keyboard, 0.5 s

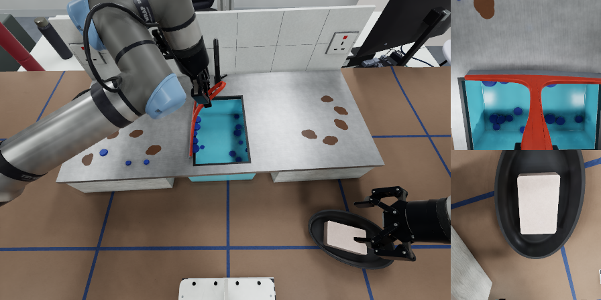R 308 519 91, -46 87 14, -29 0 -96, 80. L -53 440 409, 20 98 -1, 1 1 100, 35. Camera 700, -1 87 49, 100 1 0

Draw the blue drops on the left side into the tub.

R> d7 f4 s2 l1 L> d5 r12 s1 x35
